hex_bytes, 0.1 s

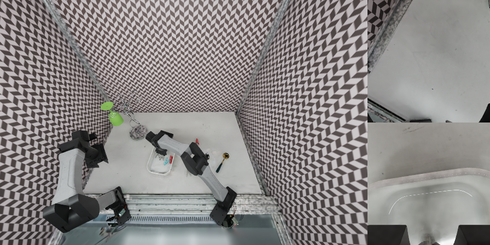R -168 857 418, 4 94 34, 94 8 -33, 13. L -476 705 288, -15 95 26, 86 0 50, 48. Camera 881, -1 77 64, 100 2 0

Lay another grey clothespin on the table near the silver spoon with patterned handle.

82F7F0772837810812FFF800800800800800800590
